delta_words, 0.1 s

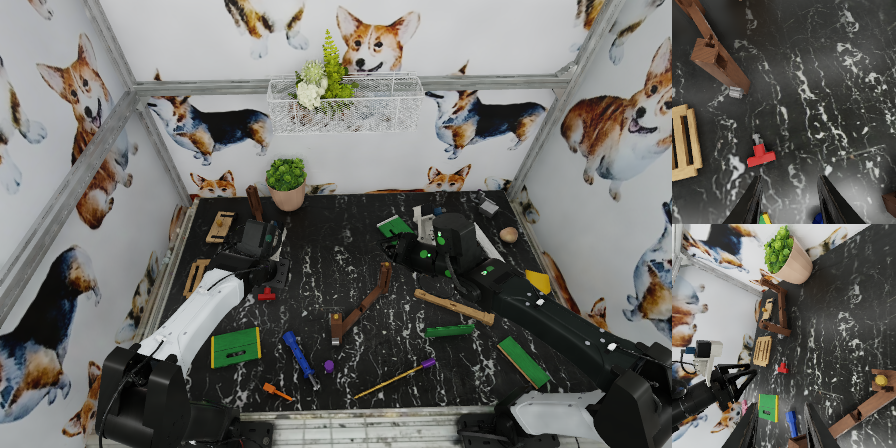R 103 632 465, -68 44 59, 62 77 15, 34. L -159 730 469, 10 83 55, 97 3 -23, 40. Camera 891, -1 76 64, 100 1 0

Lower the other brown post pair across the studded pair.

R right 0 tipaway 0 open 1 L left 16 down 4 away 40 cw 6 tipright 1
